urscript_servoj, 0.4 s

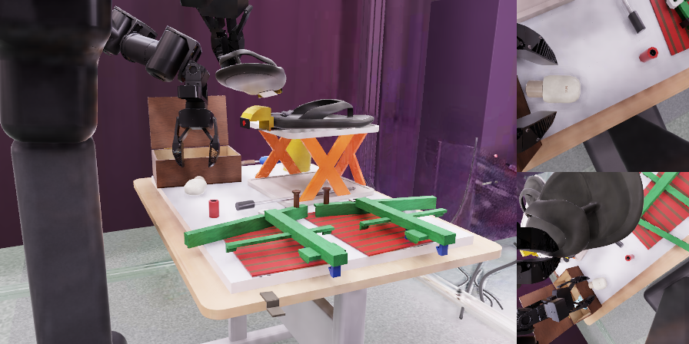R joints -86 -56 66 -130 24 -62 64, 302 -77 333, 23 41 -88, -74 66 11, 5. L joints -57 63 -87 -132 -4 41 -62, 284 143 69, -11 -24 -96, -90 43 -1, 66. Camera 0 -954 336, 37 90 -24, 92 -38 0
servoj([-1.4924, -0.9843, 1.1490, -2.2715, 0.4113, -1.0756, 1.1181]) # right
rq_move(240) # right
servoj([-1.0024, 1.0936, -1.5251, -2.3123, -0.0769, 0.7070, -1.0774]) # left
rq_move(78) # left

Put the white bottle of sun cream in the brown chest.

rq_move(255) # right
servoj([-0.9624, 1.0518, -1.5581, -2.2537, -0.1017, 0.6946, -1.0293]) # left
rq_move(76) # left
